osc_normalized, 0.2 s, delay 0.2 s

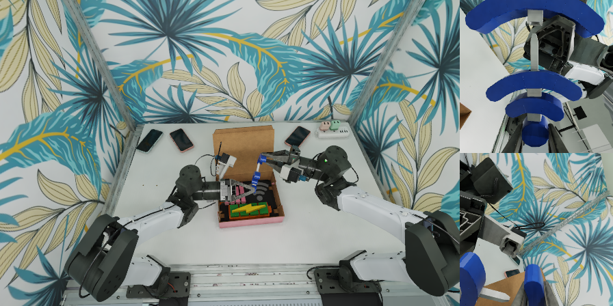R 281 -39 320, 23 96 12, 54 -23 81, 13. L 213 7 249, 0 -100 0, -49 0 87, 23. Camera -128 65 859, 62 0 -78, -2 -100 -2

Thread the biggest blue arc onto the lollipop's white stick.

[-0.002, 0.004, -0.001, -0.002, 0.009, 0.000, 1.00, 0.000, 0.000, 0.000, 0.000, 0.000, 0.000, 0.73]
